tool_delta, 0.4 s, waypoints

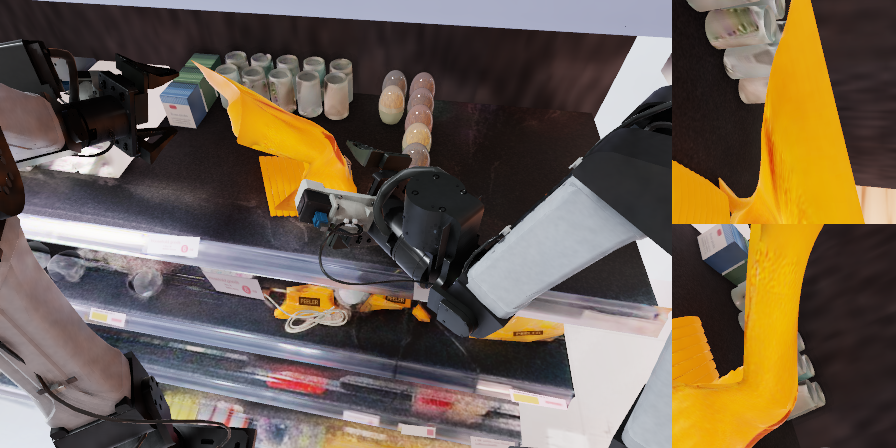R -1 390 423, -55 5 84, 39 -87 30, 92. L -261 358 558, 54 29 79, 27 -95 17, 92. Camera 549, -2 76 65, 100 2 0

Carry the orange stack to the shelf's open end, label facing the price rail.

R512500517497502496500 L507514508496497499500
